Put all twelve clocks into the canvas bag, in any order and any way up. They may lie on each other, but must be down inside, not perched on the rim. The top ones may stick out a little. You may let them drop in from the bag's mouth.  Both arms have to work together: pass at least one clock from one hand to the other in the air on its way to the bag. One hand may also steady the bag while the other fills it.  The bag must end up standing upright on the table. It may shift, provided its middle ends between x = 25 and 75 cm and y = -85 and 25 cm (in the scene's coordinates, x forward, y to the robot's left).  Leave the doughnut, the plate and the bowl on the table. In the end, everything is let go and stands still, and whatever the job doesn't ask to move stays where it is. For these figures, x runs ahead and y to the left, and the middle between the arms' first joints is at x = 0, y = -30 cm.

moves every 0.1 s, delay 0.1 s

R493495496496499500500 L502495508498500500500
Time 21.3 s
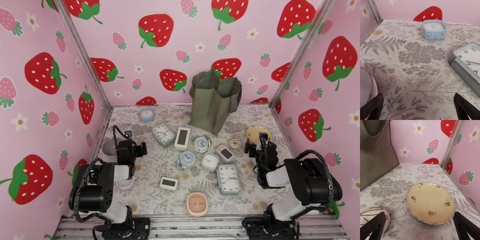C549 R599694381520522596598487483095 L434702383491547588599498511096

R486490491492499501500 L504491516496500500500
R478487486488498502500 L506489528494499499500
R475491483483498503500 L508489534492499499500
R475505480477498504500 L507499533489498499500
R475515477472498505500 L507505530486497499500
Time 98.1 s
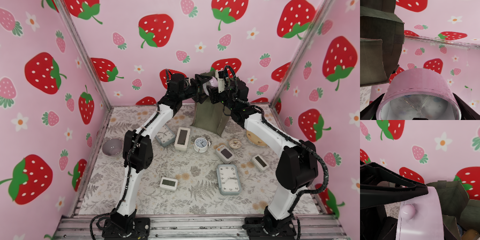C549 R534634421456513589590504544036 L535635421590505544499401514086

R501506501 L504500497
R501506501 L504500497
R501506501 L504500497
R501506501 L503500497
R501506501 L504500497
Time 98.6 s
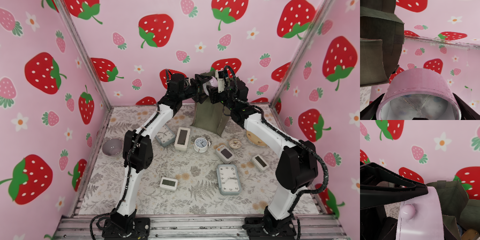C549 R534634421457513589590504543036 L535635421590505544499401514086

R501506501 L504500497
R501506501 L503500497
R501505501 L503500497
R501505500 L503500497
R501504500 L503499496
R501504500 L503498496
R501504500 L503498496
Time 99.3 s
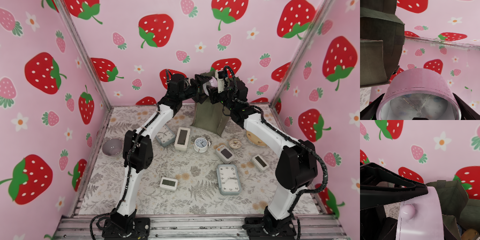C549 R534634421457513589590504543036 L535635421589505545498401514086

R501504500 L503498496
R501504500 L503499496
R501503500 L502499497
R500503500 L502498497
R500503500 L502498497
R500503500 L502498497
R500503500 L502498497
R501503500 L502498497
R500503500 L502498497500502500514
R500503500 L502498497500502500510
R500503500 L502498497500502500509
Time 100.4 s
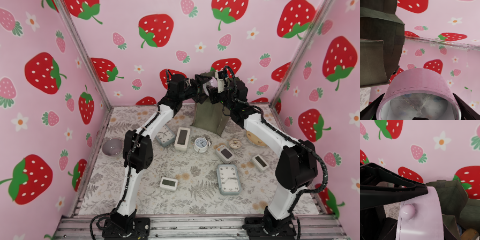C549 R535636422459514590591502541036 L538635418591505541497402518095

R499497496500498502490 L492498507504498501500
R497489494501496503490 L478497520506493502500
R497484494502496504490 L474498525507490502500
R497484494502497504490 L476498524506490502500
R497485494502497503490 L477499524506490502500
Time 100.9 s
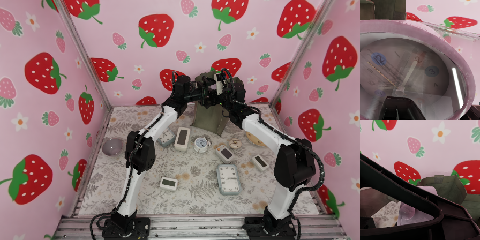C549 R535639423460517590591501541035 L543635412594505532498402519095

R497486494502497503490 L472499521505489502500
R498487495501497502490 L467499517504489502500
R499489495 L458500512503489501500
R501491496 L452499506503490501500
R505487504501501500490 L460496493503493501500
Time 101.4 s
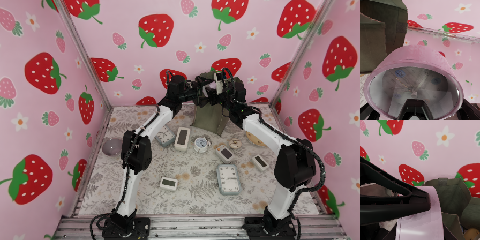C549 R533637421455515588589504545036 L529637419590506542499401516096

R508481513 L478494477502498502500
R512470524506503503490 L492503466498502506500
R514466533509503505490 L498517463494503509500
R513482539508503507490 L494529466491502512500
R511496541506502509490 L489537469489500514500
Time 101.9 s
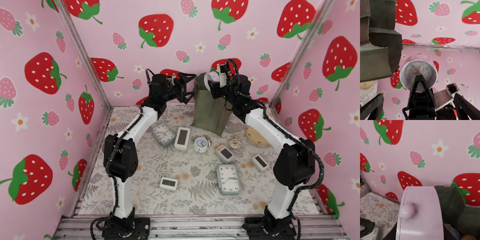C549 R537628427456511589590504543036 L514629415585505553503400505096

R508503541504502511490 L487540471489500515500
R507501540504502513490 L487541470489500515500
R507496539504503515490 L488541469489500516500
R508494537503503515490 L488542468489500516500
R508496537501504515490 L487542468489500517500
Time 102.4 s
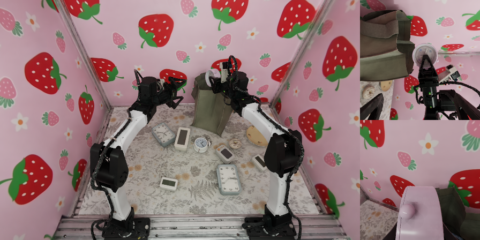C549 R540634440457510590590517541036 L500632410576518562519402505096

R508501537499504514490 L487542468489500517500
R508508537496504514490 L486543468490501517500
R507516537493504514490 L486544468490501517500
R507522536491504514490 L486545468490502518500
R507526535490504514490 L486544469491502518500
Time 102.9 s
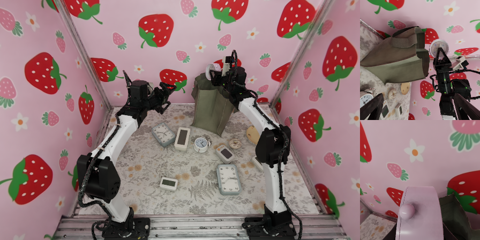C549 R541635453459508591587534536036 L487636404565531570539408505096

R506527529490504513490 L486543468491502518500
R505527524492504513490 L485543468492502518500
R505521516495504509490 L485542468492503518500
R504513512498503506490 L486542469492503518500
R504505509501503503490 L486542469492504518500
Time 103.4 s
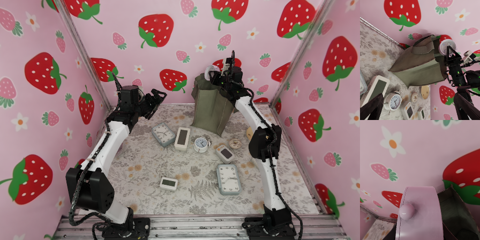C549 R542643459460514591583548529036 L473640399551541576559419504096

R504501509503503502490 L486543469492504518500
R505501508503503501534 L485543470492504518500
R505501508503503501534 L486542470493504518500
R504501508503502501530 L486541471493505518500
R503503507 L486541471493505518500
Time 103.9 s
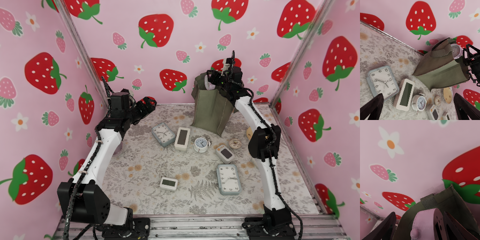C549 R542642460460511591582549530068 L459645393536548580577436503096

R507499496499502497508 L486540472492506518500
R510493485497502494508 L486541472492506518500
R513483474496502490518 L487541472492506518500
R517466463497501488514 L487542472491506517500
R514458467501501490508 L498537477490506511500
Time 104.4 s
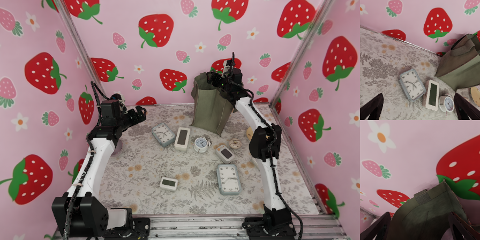C549 R544644458462518591585546526089 L445649387521552583591458503096

R514462465500500488506 L498536478490506511500
R514478466496500485506 L496538478490507512500
R515499463489499480500 L490541475489506513500
R516506460486499477500 L487540474489506514500
R517509456484498476500 L489540475489507513500
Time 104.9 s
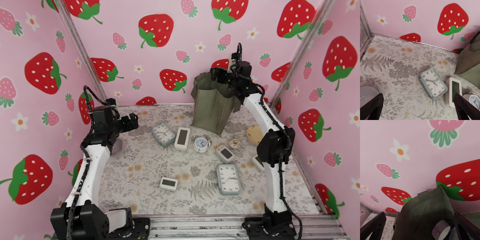C549 R549633448465523591590534526095 L434652382508554584597478505096

R516508453483497475500 L489540475488507512500
R516509451482496475500 L490541476487507511500
R516507452483496476500 L492540477487508509500
R513503459487496482500 L502538481487508504500
R512501461489496485500 L506537483488508501500
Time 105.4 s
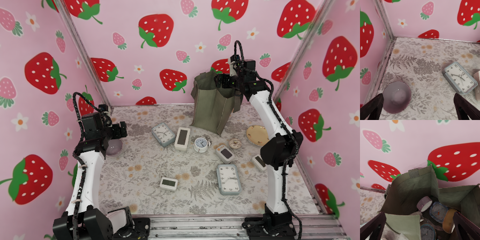C549 R554637436471547583596515525095 L420656376495557582600499507096

R511499463490496487500 L511535485488508498500
R511496464491496488500 L511535484488508497500
R510492467494496489500 L515533487489508495500
R509491469495497491500 L521532489490508493500
R509490472496497493500 L526531491490508491500
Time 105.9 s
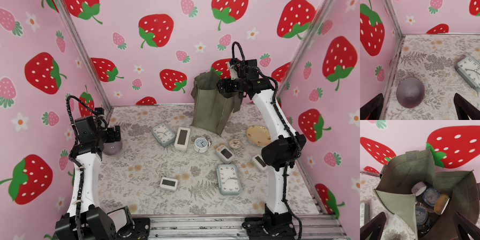C549 R556639429474558577596506528095 L415658374490559580600507507096

R508492473496497494500 L527530492490508491500
R508493475496497494500 L527529492491508490500
R507493475496497494500 L527528492491507490500
R507494475496498495500 L527528492491507490500
R506493477497498496500 L523525493492506491500
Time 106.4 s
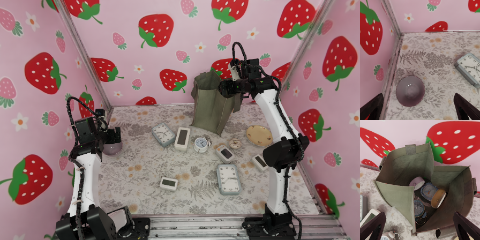C549 R557640426475561575596503529095 L417662373494561579600506504096

R505491480498498497500 L517516495494504493500
R504493482498499497500 L510508498497502496500
R504496483498499497500 L505503500
R503496484498499498500 L501502501
R503495484498498498500
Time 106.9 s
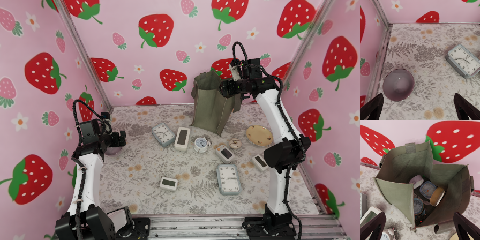C549 R558639424476562575596502529095 L421665371501565576600500499096

R502493487 L498501501
R501496491 L498501501
R500500495
R500504499 L498500501
R499506501
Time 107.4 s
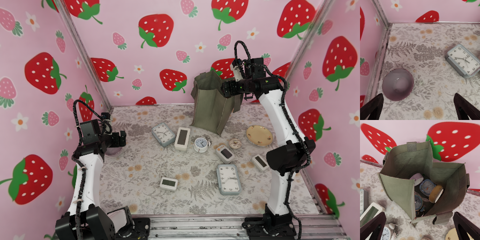C549 R559636421476562575595500530095 L421666371501566576600499499096

R500504501
R500504502
R500503502
R499502502
R499501502
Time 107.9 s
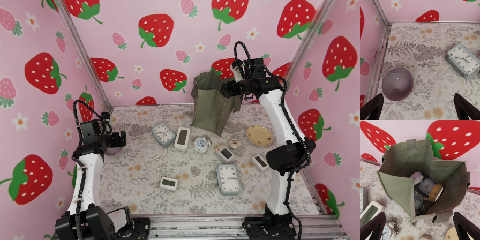C549 R559637421476563574595500530095 L421666371500566576600500500096

R499501502
R499501502
R499501502
R499501502
R499501502
R499501502
R499501502
R499501502
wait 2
R499497500
R500497500
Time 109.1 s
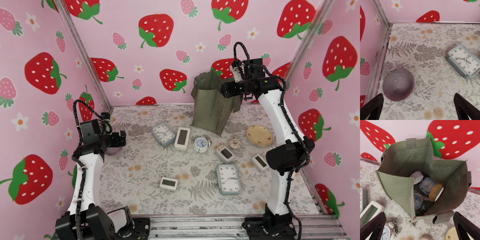C549 R559637421476563574595500530095 L421666371500565576600500500096

hold
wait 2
R498503494497502502500
R496506489494504504500
R493512481490507507500
R492518473486510509500
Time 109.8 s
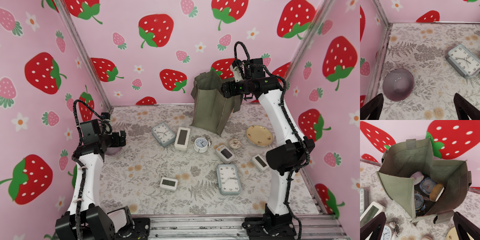C549 R559640420476565572596505527095 L421666371500565576600500500096

R489523467485511509500
R487520463487511509500
R487516465491511508500
R488514470495512508500
R488514478497513507500
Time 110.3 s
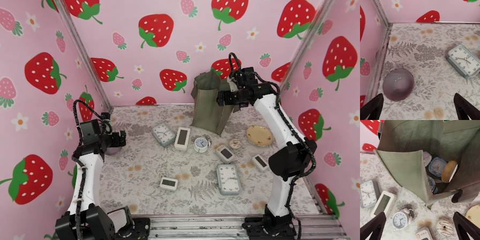C549 R553651409476575561597517517095 L421666371500565576600500500095

R487515483498513507500
R486515486497513507500
R486516487496513506500
R486515487495514506500
R486516486494514505500
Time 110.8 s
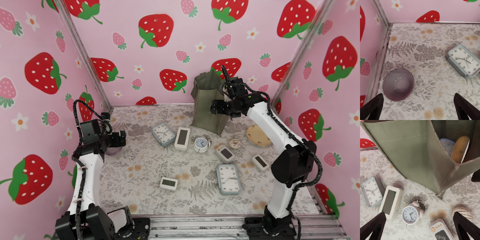C549 R546662403477579557597525503095 L421666371500565576600500500095

R486520485492515504500
R487525485489516503500
R487531485487517501500
R489538484484518500500
R489539483483518498500
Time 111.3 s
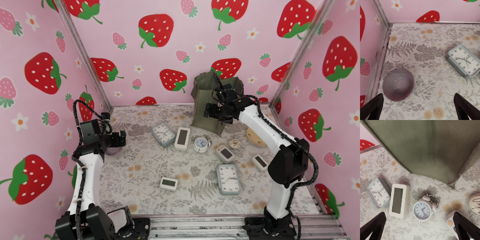C549 R538670399480584550594531486095 L421666371500565576600500500095

R490534482483519497500
R490530482484520496500
R491531481484520495500
R493534479484520493500
R495535478483521491500
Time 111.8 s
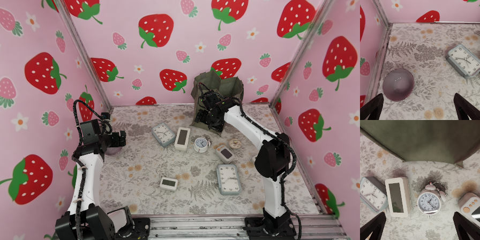C549 R530682395488592537589527463095 L421666371500565576600500500095

R496535478484521490500
R497532478485521489500
R503524480489517489500
R506520481490515488500
R508518483492513488500
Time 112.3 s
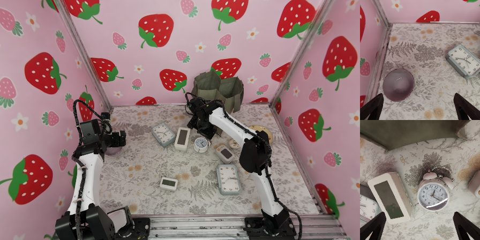C549 R523692391499597524581515443095 L421666371500565576600500500095

R508517485493512488500
R508518484493511488500
R510513485494508489500
R511511487495507490500
R511510488495506490500
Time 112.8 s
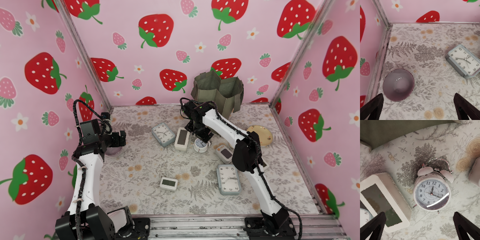C549 R522697389505598519575509434095 L421666371500565576600500500095

R510511489496506490500
R510513488495505490500
R510513487495505489500
R511509489496504490500
R511506490497503491500
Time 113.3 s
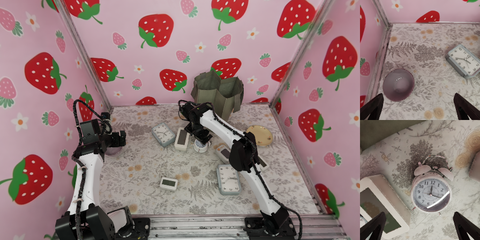C549 R521700389508598516571506430095 L421666371500565576600500500095

R513504489497502491500
R512503490497501491500
R512503490497501491500
R512503490498500492500
R510503491498500493500
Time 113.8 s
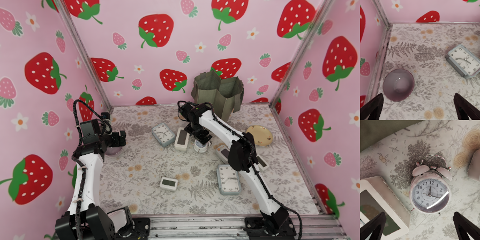C549 R522700388511598515571503429095 L421666371500565576600500500095

R508503493498500495500
R505498496
R503498498
R501498499
R500498499
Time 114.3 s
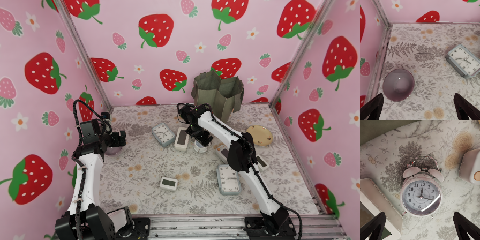C549 R524702386516598513571498429095 L421666371500565576600500500095

R500497500
R500497500
R499497500
R499496501
R499496501
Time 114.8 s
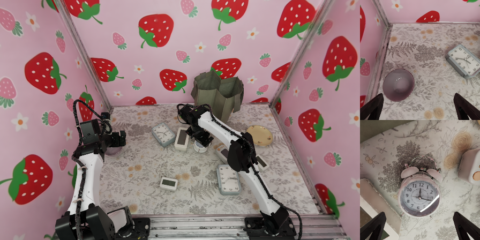C549 R524702386517598513571497429095 L421666371500565576600500500095

R499495501
R499495501
R499506501
R500518501
R501527503
R500530507
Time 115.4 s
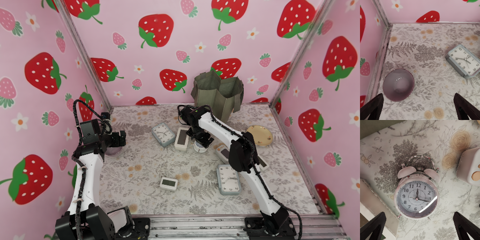C549 R526706384518598511571495429095 L421666371500565576600500500095

R498529511503500502500
R498528511503499503500
R499526512503499502500
R501525512502500502500
R500517511
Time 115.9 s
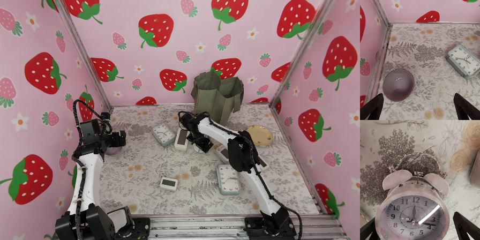C549 R526716386516598513570498429095 L421666371500565576600500500095

R500514508
R500512505500499500460
R501512503499498500460
R501512502499498500460
R502512501499498499460
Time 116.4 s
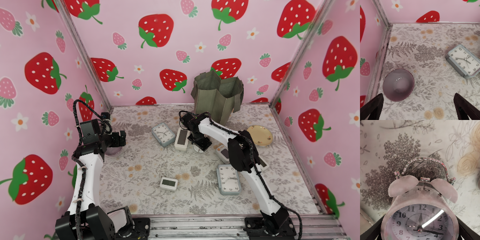C549 R525716387515598514570499429078 L421666371500565576600500500095

R502512501498499499460
R502512501
R502511501
R502511501
R502511500
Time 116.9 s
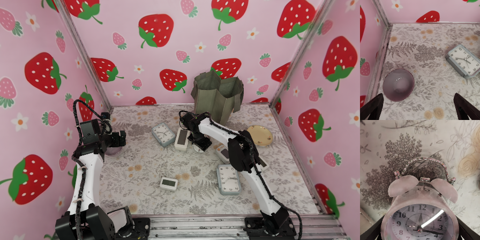C549 R525716387515598515571499430078 L421666371500565576600500500095

R502500501499500500490
R502490501500499501490
R503469504503497503490
R503448507506495505490
R502425510510492508490
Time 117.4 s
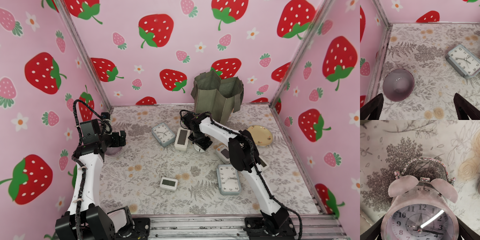C549 R527716388515598515573499431078 L421666371500565576600500500095

R498427508510493509490
R496411511514491511490
R495428507512493509490
R497423510514490509490
R500416513517488510490
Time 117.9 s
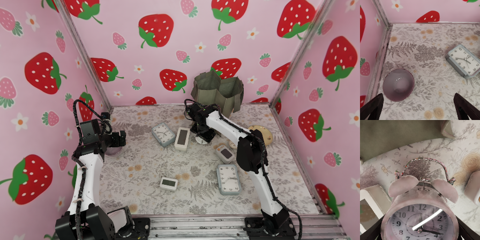C549 R528699392507597524578510438078 L421666371500565576600500500095

R499426511515490509490
R500415516519489510490
R499409520522486511490
R496423515519488510490
R498419518522487509490
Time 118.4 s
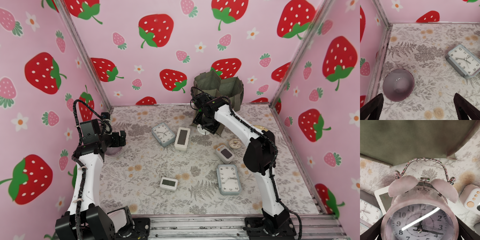C549 R531681399497592538585523452078 L421666371500565576600500500095

R499415521525486509490
R496425518522488508490
R498419522525487508490
R496430515521490507490
R497423518524488507490
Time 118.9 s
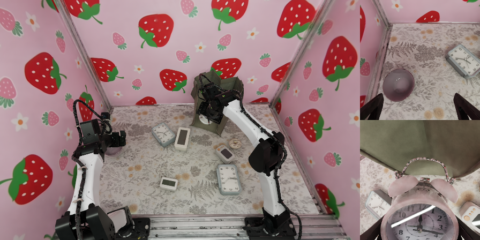C549 R533670406490587549589529466078 L421666371500565576600500500095

R499416523528487506490
R498421519525489506490
R496429512522492507490
R497425513524490506490
R499422520527488504490
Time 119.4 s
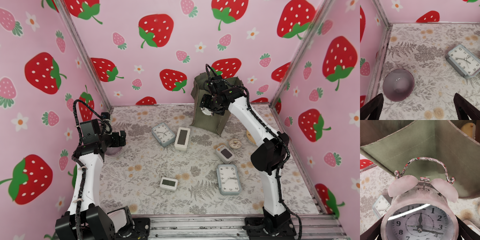C549 R535662412485580558593532480078 L421666371500565576600500500095

R499426518525490504490
R501419523529489503490
R500421526531487501490
R501422531533486498490
R499430524528489500490
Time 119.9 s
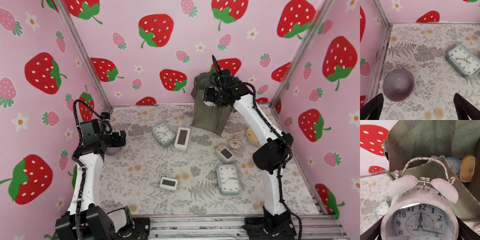C549 R538651421480568570596529498078 L421666371500565576600500500095

R498432525528490499490
R497440526527489498490
R498447532528489495490
R501448535529489493490
R501448537530489492490
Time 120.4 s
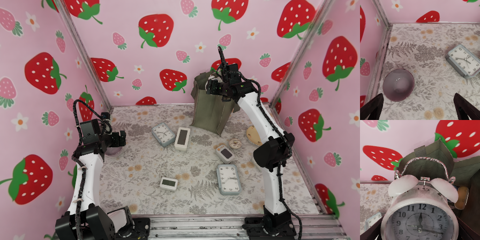C549 R542644432479556580597519513078 L421666371500565576600500500095

R501446536532490492490
R499448535532490492490
R499450534532491491490
R498460533530491492490
R497466532528492492490
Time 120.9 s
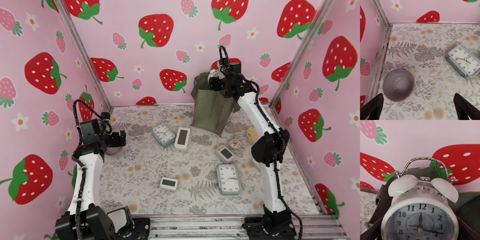C549 R546644447479541589597499524078 L421666371500565576600500500095

R495472528525493494490
R493476526523494495490
R491480520520495498490
R490481515518495500490
R490472509517496503490
